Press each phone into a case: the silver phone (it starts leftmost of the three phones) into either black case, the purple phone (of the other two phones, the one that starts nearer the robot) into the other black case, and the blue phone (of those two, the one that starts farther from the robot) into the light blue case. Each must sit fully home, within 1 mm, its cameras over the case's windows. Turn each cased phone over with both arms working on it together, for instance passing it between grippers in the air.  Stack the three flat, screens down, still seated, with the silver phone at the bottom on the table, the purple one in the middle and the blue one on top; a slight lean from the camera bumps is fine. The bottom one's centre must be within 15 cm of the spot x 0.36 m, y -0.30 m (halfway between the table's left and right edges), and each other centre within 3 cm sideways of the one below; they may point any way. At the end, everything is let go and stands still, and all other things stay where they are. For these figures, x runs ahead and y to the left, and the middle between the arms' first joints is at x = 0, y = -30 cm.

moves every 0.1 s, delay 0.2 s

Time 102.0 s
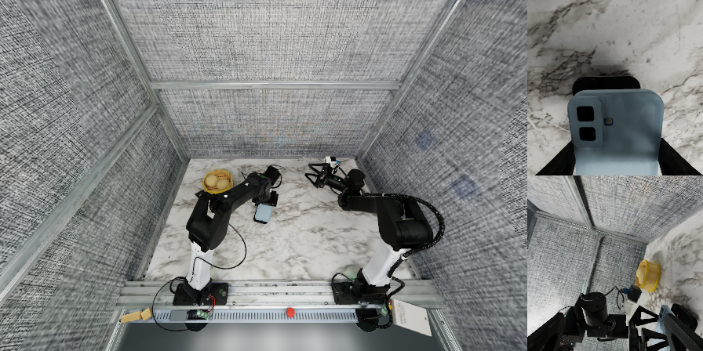C550 R550645376413494549507597524093 L504687357511597523597494476074

R499504499 L487503488495500507490
R499503499 L488503488495500507490
L491502490495500505490
L494501492497500504490
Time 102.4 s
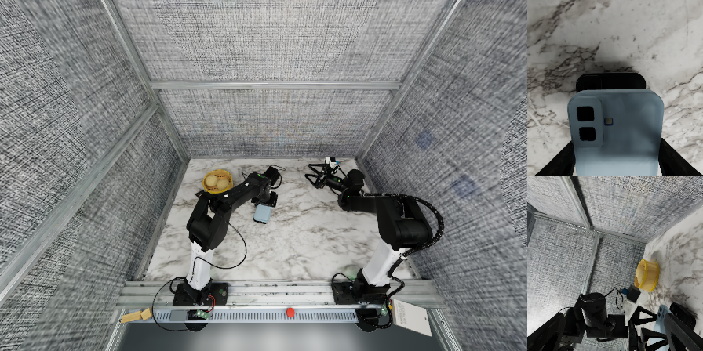C550 R550646376413495549507597522093 L503687356508597522597498476074

L497501495
L498501497
hold
hold
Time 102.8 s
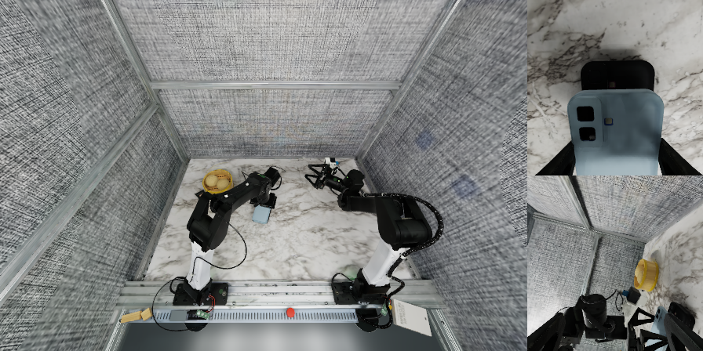C550 R550647376413495549507597522093 L501688354505598519597500475074

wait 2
L501501504501500499490
L502501507502500498490
L505502514503500498490
L508503521505500497490
L509504520505500497490
L507502517505500497490
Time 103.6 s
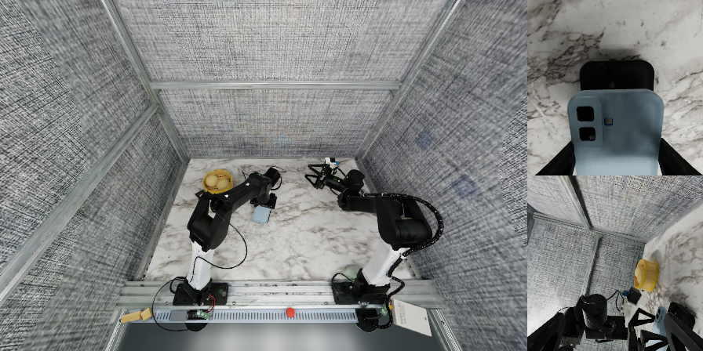C550 R550647376413495549507597522093 L502689356505598520597500475074

L504500512504500498490
L503498511504500498490
L502497509504500498490
L502497509503500498490
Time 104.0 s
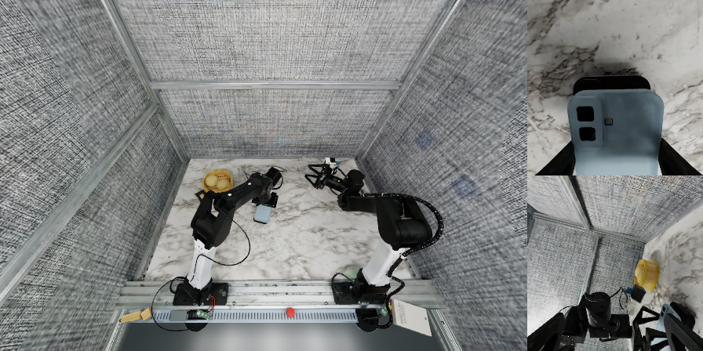C550 R550647376413495549507597522093 L504690358506597522597500474074

L501498508503500498490
L501498507
L501498506
L500499504
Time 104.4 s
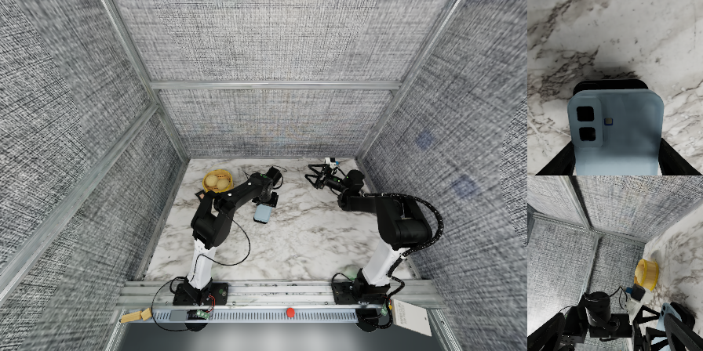C550 R550646376413495549507597522093 L504690359507597524597499474074

L499499503
L499499501
hold
hold
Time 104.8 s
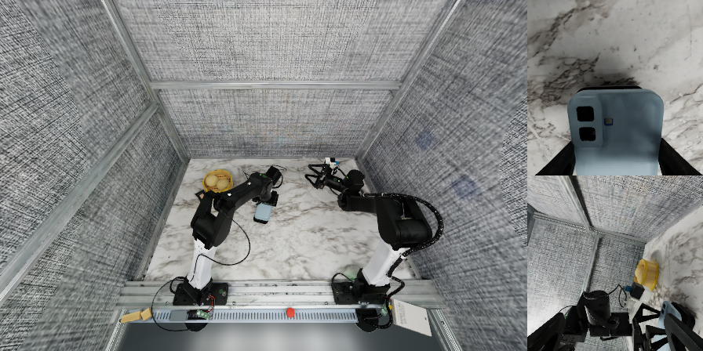C550 R550646376413495549507597522093 L504689360508597525597499474074

L500502499499500501490
L499505498
L499508498498500501490
L499511497497500502490
L498513497497500502490
L498513497497500502490
L499508498
L499508498
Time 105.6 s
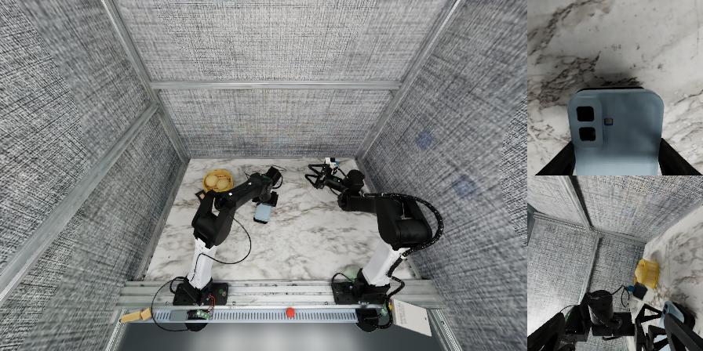C550 R550646376413495549507597522093 L504691360507597524597499474074

L499507498498500501521
L499505498498500501521
L499504498498500501517
L499504498
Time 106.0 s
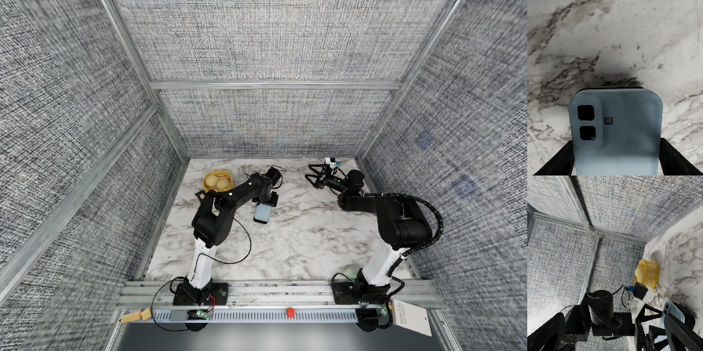C550 R550646376413495549507597522093 L504691360507597524597499474093

L499498498
L498492497
L498476495499500500500
L496462492500500500500
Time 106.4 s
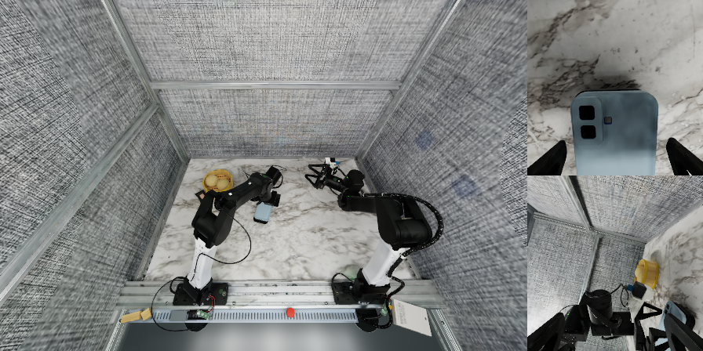C550 R550646376413495549507597522093 L505689361508597525597499474093

L496455487505500496500
L496449484511500492500
L497461484511500492500
L500479489509500493500
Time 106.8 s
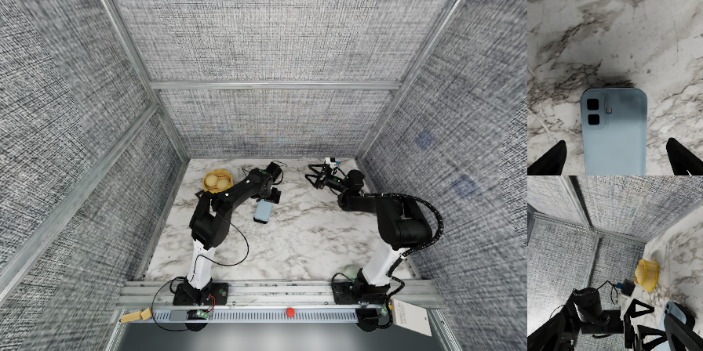C550 R550646376413495549507597522093 L504679360511595529597497474093

L503495496505499496500
L503504496
L503502496
L503500496
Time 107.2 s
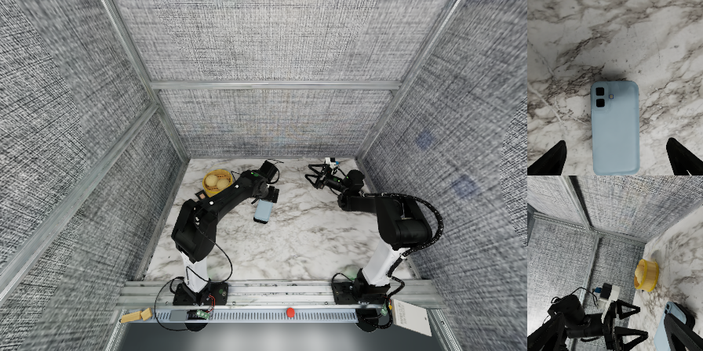C550 R550646376413495549507597522093 L503673358515592536596494474093

L502501495
L502500495
L502499496
L501497498
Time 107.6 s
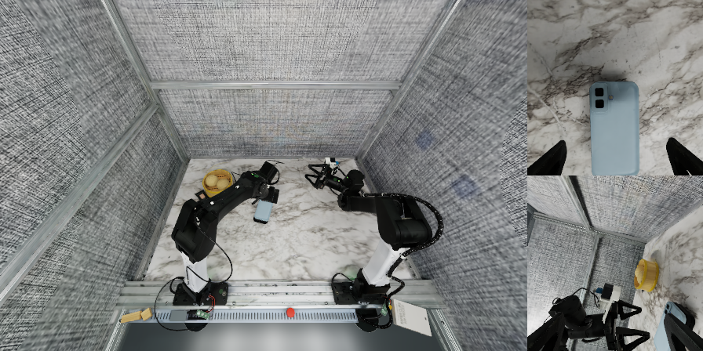C550 R550646376413495549507597522093 L503674358515592536597494475093

L500497499
L499498500
hold
hold
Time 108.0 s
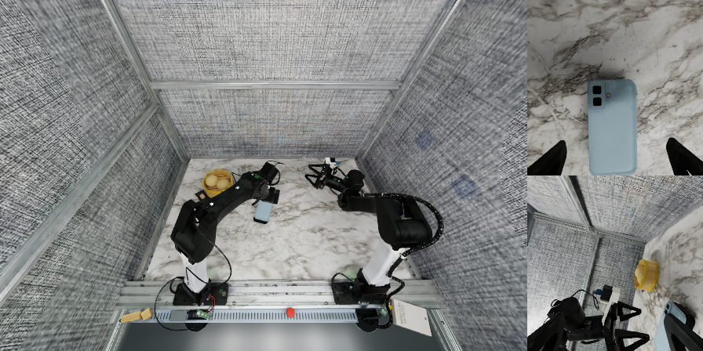C550 R550646376413495549507597522093 L503673357516592537597493475093

hold
hold
hold
hold
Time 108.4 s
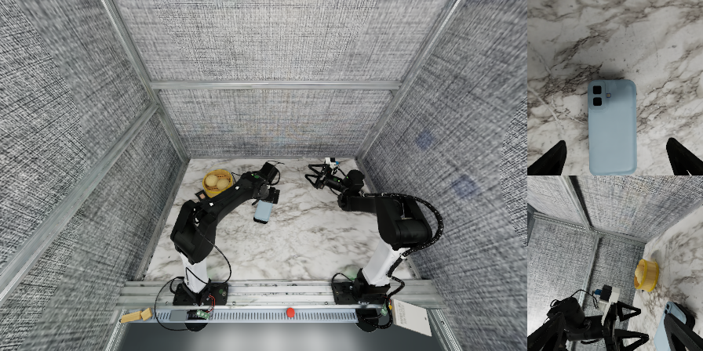C550 R550646376413495549507597522093 L503673357516592537597493475093

hold
hold
hold
hold
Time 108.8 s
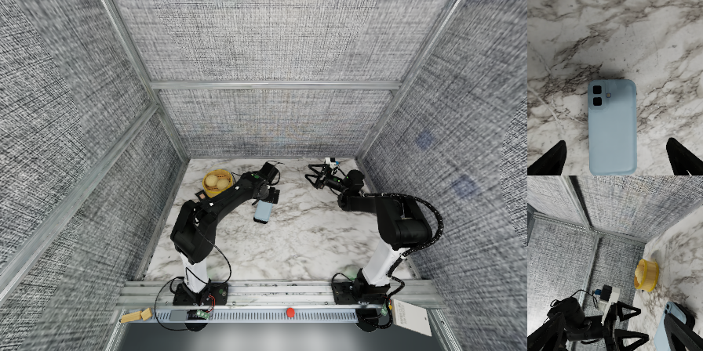C550 R550646376413495549507597522093 L503673357516592537597493475093

hold
hold
hold
hold
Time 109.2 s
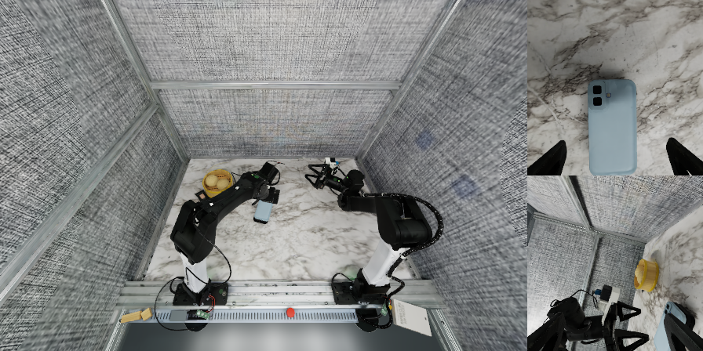C550 R550646376413495549507597522093 L503673357516592537597493475093

done
